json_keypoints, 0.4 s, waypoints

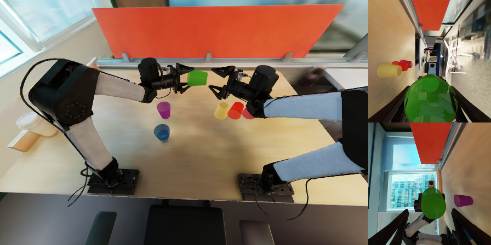R 370 -100 251, 58 82 -1, -2 0 -100, 82. L 398 -6 242, 34 -94 -2, 3 -2 100, 74. Camera -86 -1 567, 58 4 -82, 4 -100 -2
{"right": {"points": [301.3, -197.7, 252.7, 371.5, -99.5, 301.9, 369.5, -99.7, 200.3]}, "left": {"points": [356.8, 106.7, 244.8, 399.1, -6.8, 288.7, 396.7, -5.2, 195.0]}}

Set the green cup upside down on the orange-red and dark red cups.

{"right": {"points": [312.0, -157.6, 246.8, 381.2, -59.1, 297.0, 379.5, -58.8, 195.0]}, "left": {"points": [356.4, 106.9, 246.2, 398.5, -6.5, 287.7, 396.5, -5.2, 199.5]}}
